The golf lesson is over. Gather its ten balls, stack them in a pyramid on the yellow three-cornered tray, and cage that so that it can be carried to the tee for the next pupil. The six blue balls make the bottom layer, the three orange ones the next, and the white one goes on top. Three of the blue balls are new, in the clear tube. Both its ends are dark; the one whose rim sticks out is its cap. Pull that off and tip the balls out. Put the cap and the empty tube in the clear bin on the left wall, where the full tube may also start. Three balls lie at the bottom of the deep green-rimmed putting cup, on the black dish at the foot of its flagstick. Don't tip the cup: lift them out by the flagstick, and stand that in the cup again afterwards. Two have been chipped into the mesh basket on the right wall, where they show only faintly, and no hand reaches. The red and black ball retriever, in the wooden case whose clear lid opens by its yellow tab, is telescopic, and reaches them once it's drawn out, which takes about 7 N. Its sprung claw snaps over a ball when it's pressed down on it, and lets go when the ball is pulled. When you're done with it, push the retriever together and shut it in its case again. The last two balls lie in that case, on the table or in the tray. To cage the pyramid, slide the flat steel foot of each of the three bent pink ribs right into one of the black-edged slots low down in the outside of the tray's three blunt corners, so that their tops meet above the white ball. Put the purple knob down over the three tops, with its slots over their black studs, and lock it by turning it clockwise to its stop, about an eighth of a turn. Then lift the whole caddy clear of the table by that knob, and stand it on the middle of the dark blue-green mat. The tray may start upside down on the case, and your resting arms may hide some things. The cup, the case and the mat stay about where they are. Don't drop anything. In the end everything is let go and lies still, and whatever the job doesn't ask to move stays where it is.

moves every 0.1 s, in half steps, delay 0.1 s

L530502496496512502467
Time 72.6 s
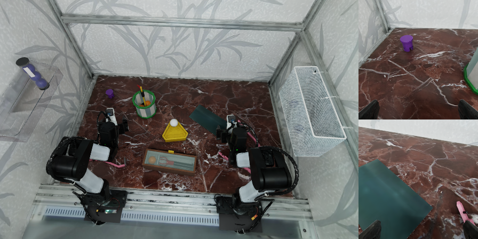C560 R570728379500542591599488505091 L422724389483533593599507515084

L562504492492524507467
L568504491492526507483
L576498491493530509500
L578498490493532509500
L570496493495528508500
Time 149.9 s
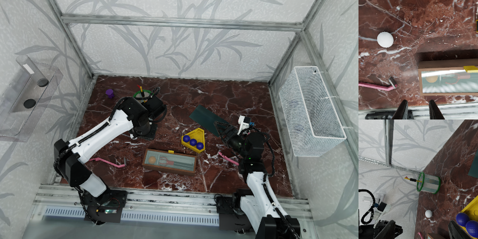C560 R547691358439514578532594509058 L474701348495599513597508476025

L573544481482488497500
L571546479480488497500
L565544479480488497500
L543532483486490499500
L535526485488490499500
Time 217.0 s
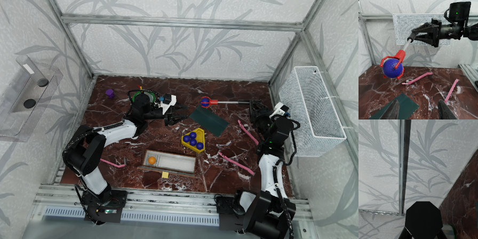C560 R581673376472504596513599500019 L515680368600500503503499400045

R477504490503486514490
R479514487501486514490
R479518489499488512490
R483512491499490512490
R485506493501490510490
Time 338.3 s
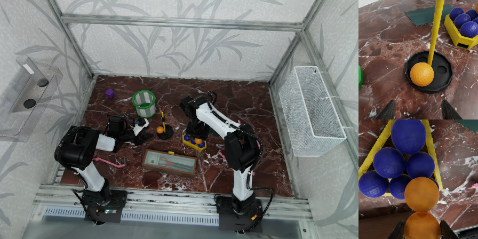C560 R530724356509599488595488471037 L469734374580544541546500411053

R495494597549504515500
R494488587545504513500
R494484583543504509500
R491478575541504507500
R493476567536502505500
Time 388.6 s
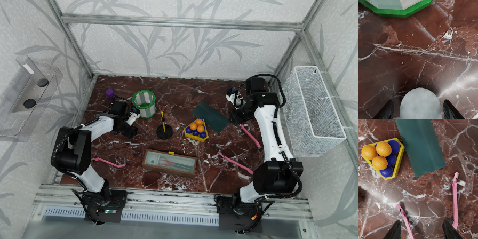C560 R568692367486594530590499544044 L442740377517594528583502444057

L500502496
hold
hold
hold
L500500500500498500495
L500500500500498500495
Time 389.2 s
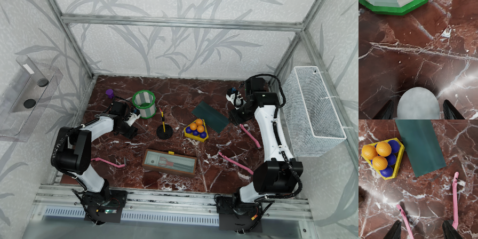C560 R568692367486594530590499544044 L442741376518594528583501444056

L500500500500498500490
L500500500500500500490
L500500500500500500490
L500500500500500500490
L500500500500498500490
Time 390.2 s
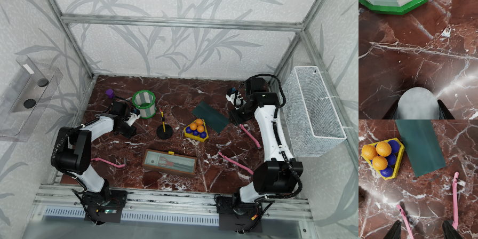C560 R568692367486594530590499544044 L442738375517595526583500444042

L577386482512498493500
L592404473512498493500
L584426470508494493500
L566438475506490496500
L539450491506488498500
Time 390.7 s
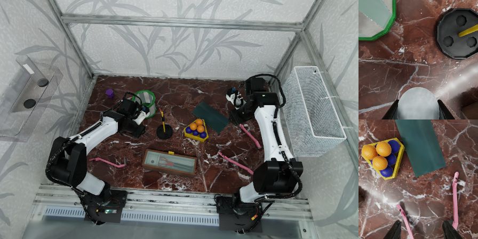C560 R568692367486594530590499544044 L459726369523593529580499440042

L544444497512488497500
L554440496514490495500
L568432493516492495500
L552438498514492493500
L552438504514490493500
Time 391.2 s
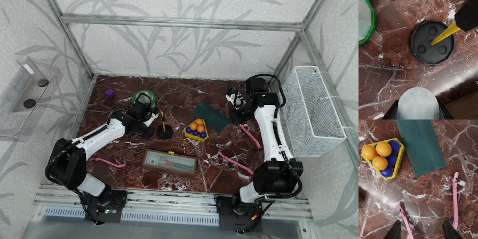C560 R568692367486594530590499544044 L472720365524592531580499440042

L557442506514488495500
L573440505516490495500
L559452506512492495500
L555466514510490497500
L558472522508488497500
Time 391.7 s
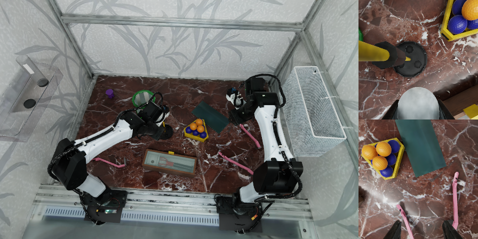C560 R568692367486594530590499544044 L484714364527590535581499441042

L574468529512490497500
L560468520510492497500
L558470526512492497500
L563474534512490497500
L577476541512492497500
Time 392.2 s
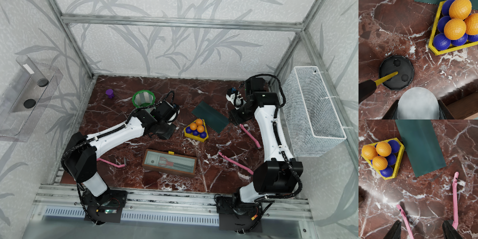C560 R568692367486594530590499544044 L497712367527589538582500442042

L558478530510494497500
L558478530510494495500
L563478534512492495500
L581478540514492495500
L562480530512494495500
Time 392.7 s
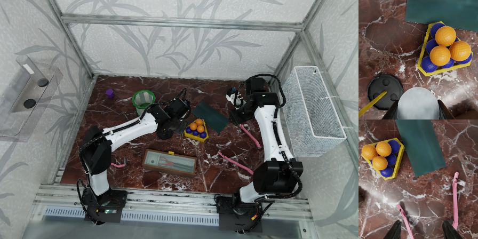C560 R568692367486594530590499544044 L511712371529587541582500443042

L558482526512494495500
L562480532512494495500
L579478538514494493500
L562480530512494495500
L545498519510494497500
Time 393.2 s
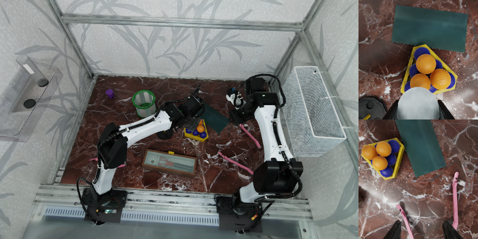C560 R568692367486594530590499544044 L525712375532584543582499442042

L531508518508494497500
L532512522510494497500
L526514522510494495500
L522506521512494493500
L517498519512496493500
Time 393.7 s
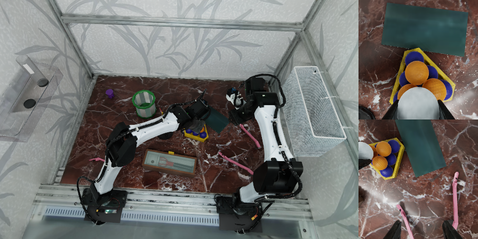C560 R568692367486594530590499544044 L529718376530585543582500443042

L513502517510496495500
L509502513508496497500
L507506512508496497500
L505512512508496497500
L505516510508496499500
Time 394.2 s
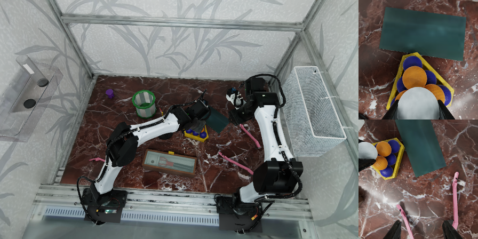C560 R568692367486594530590499544044 L530720377531584544582499443042

L507508512508496497500
L505504512508496499500
L503502510506496500500
L503502510506496502500
L503502510506496502500
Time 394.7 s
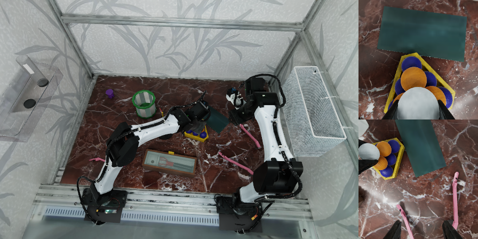C560 R568692367486594530590499544044 L530721377532583545582499443042

L501502510506496502500
L501500508504496500500
L500500506
hold
hold
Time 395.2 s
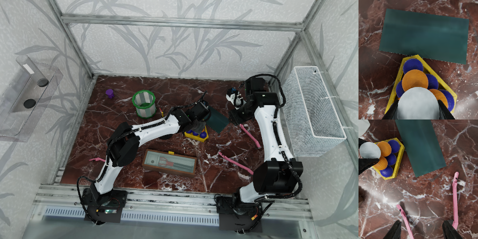C560 R568692367486594530590499544044 L531721378532582547583500444042

hold
hold
hold
L500500500500500500514
L500500500500500500509
hold
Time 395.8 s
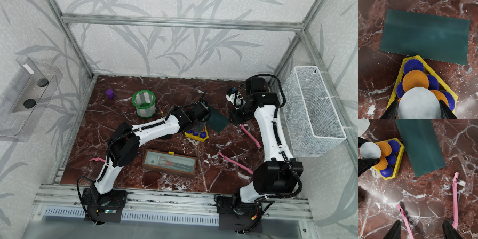C560 R568692367486594530590499544044 L530721378531582548583500445052

hold
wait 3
L502476498
L500450498
L490412497502500500500
L479384493504500498500
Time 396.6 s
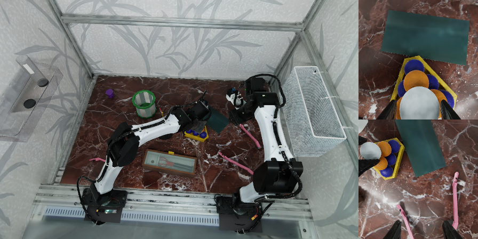C560 R568692367486594530590499544044 L531717378532582548583500445051

L451394485508500495500
L424400479512500495500
L410404478518500493500
L411410486523500488500
L413418494527498486500
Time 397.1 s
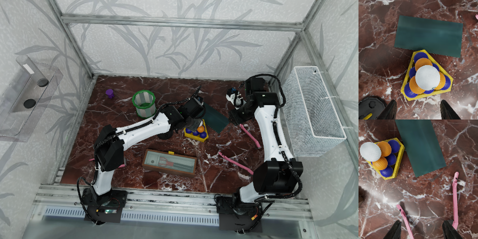C560 R568692367486594530590499544044 L518704373533579552583502445051

L417424494527498486500
L421426492531500482500
L421428488533502480500
L419430486535502479500
L421446494534502477500
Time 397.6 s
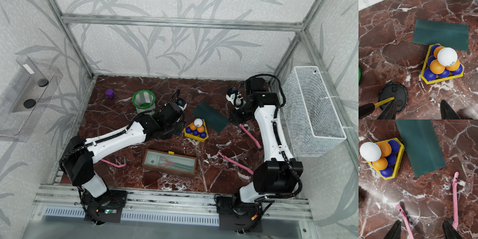C560 R568692367486594530590499544044 L500698367538569562584503445051

L424464501532502478500
L428480505531502480500
L456476505525504484500
L474476508521506484500
L485478511519508483500
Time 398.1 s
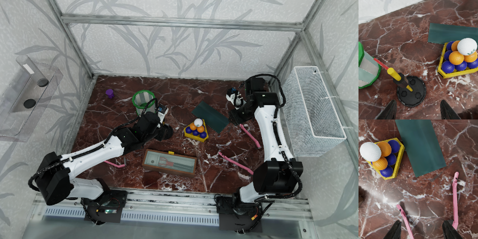C560 R568692367486594530590499544044 L488700367540560569585503447051

L479490510515506485500
L480492507513506487500
L488482507513508487500
L492476507513508487500
L492476505513508489500
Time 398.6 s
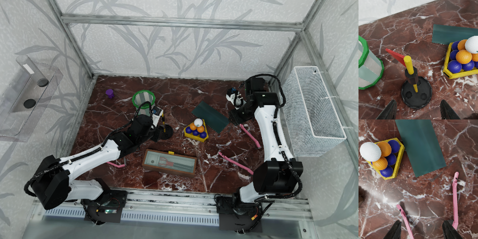C560 R568692367486594530590499544044 L483705368542557571585502448051

L492478503513508489500
L492480503511506491500
L492482503511506491500
L496476502511506491500
L498474502509506491500
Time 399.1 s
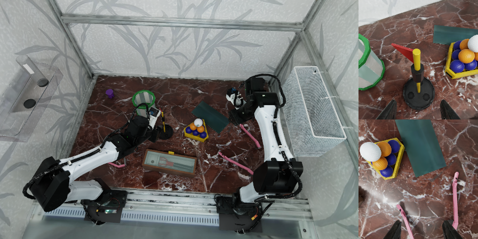C560 R568692367486594530590499544044 L481707369544555571585501447051

L500470502510506493500
L500470502510504493500
L500470500510504493500
L500470500510504493500
L500476500508504495500
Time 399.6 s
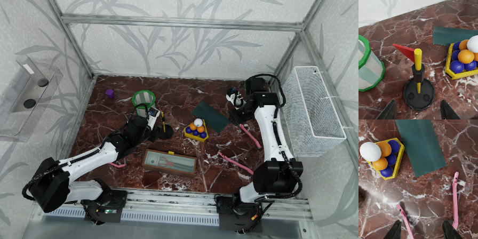C560 R568692367486594530590499544044 L481704369546552572584501446051

L500488502
hold
hold
hold
hold
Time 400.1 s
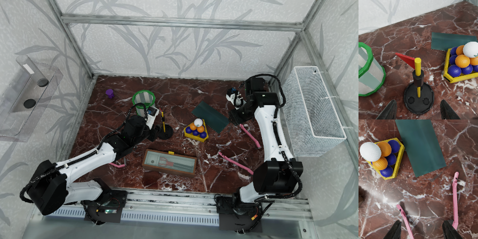C560 R568692367486594530590499544044 L481703369547550572583501445051

hold
L511512515500498500495
L518520527500498500495
L523526534
L523518534
L520498531
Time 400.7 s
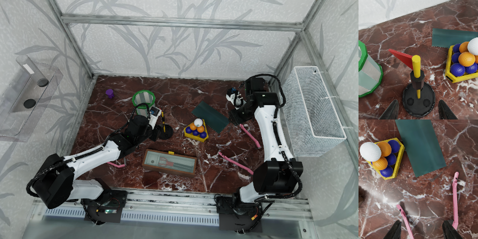C560 R568692367486594530590499544044 L483709372546553571583501445046

L520488531506500494500
L520482529506500494500
L520484529506500496500
L520486527504500496500
L520490525
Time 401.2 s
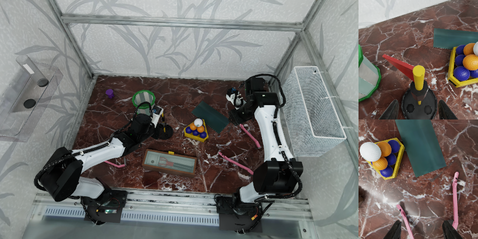C560 R568692367486594530590499544044 L485710375546553571584501445046

L520490525
L516488521
L513486517
L511484513
L511484513
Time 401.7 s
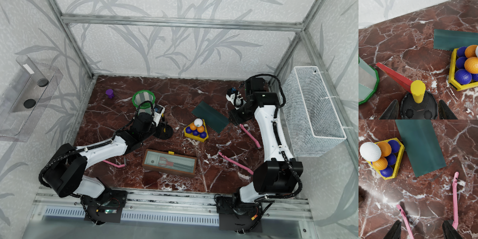C560 R568692367486594530590499544044 L486711377546552571584501445046

L511486511
L511486511
L507488510
L504494506
hold
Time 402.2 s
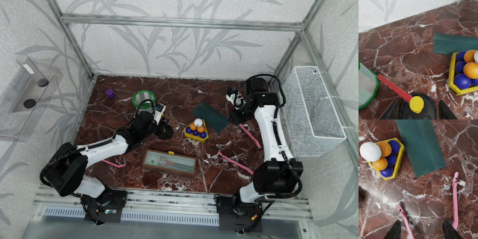C560 R568692367486594530590499544044 L487709378547551572584500445046

hold
hold
hold
hold
L500498500500500500460
L500498500500500500460
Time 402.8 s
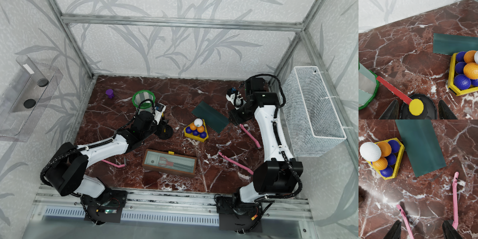C560 R568692367486594530590499544044 L487709378547551572584500445021

L500500500500500500475
L500500500500500500485
L500500500500500500485
L500500500500500500485
L496468502
L494438506
L480402526
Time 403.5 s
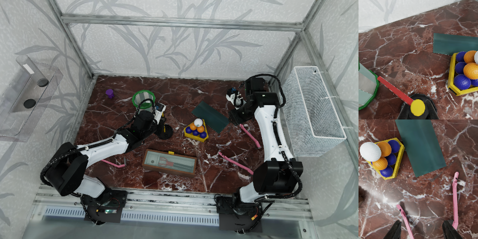C560 R568692367486594530590499544044 L488708379547552572584500445016

L467378536
L451376544
L449388540498504504490
L448426536494508506490
L452456535493508509490
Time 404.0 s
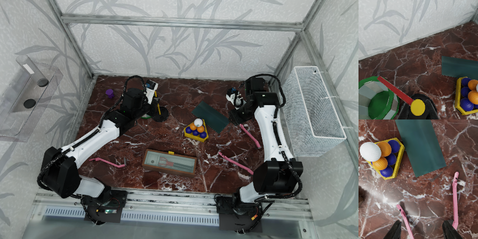C560 R568692367486594530590499544044 L478678394546545576586500448016

L457482537491510509490
L459508545489510509490
L459514549490510507490
L461512549494510504490
L478506532496510502490
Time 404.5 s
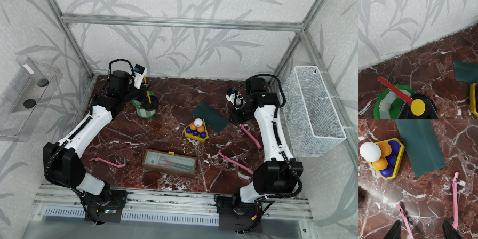C560 R568692367486594530590499544044 L468677405545550574586500448016

L486500525498510502490
L489498521500508502490
L488498525500508502490
L486502523
L489504517
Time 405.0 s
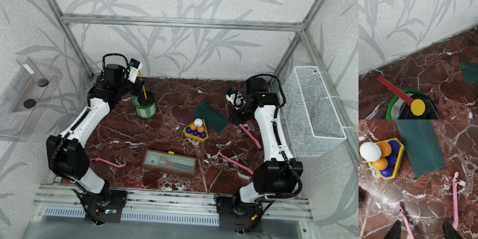C560 R568692367486594530590499544044 L463677412546550574585501447016

L493502511
L497502508
L497500510
L495502510
L495504510
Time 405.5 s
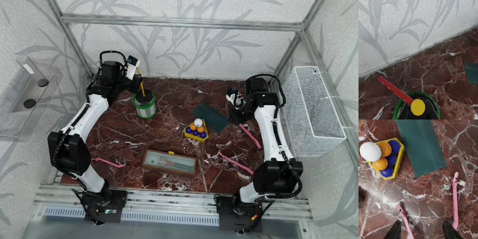C560 R568692367486594530590499544044 L461677415546550573584501446016

L496504504
hold
L504502496
L506502496
L504500496
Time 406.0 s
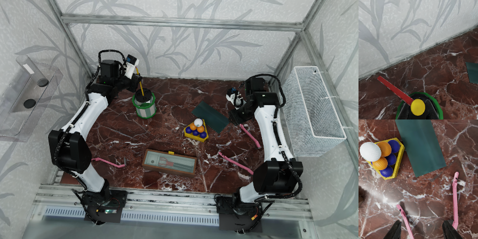C560 R568692367486594530590499544044 L460677416547550573584501446016

L504500498
hold
hold
hold
hold
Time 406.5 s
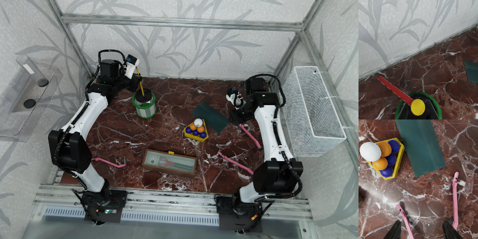C560 R568692367486594530590499544044 L461677416548551572583501445016

hold
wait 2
R489520519495494508495 L498506498
R477540538491490517495 L498514496
R468554554488486523490 L496520494
R460554563490484529490 L496528496502498500490
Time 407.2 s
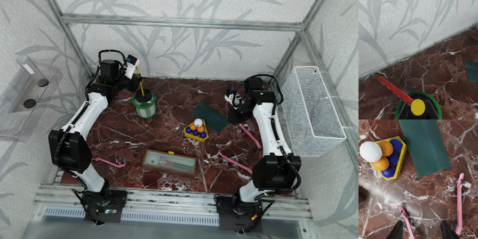C560 R566699370481596522588507546036 L461678416548551572583500445016

R457544567494484530490 L496530498
R457536565498484532490 L498524502508498497490
R457538565496484534490 L498526504510498497490
R456544561496484534490 L498534506512498497490
R456544561494484534490 L498538506512498497490
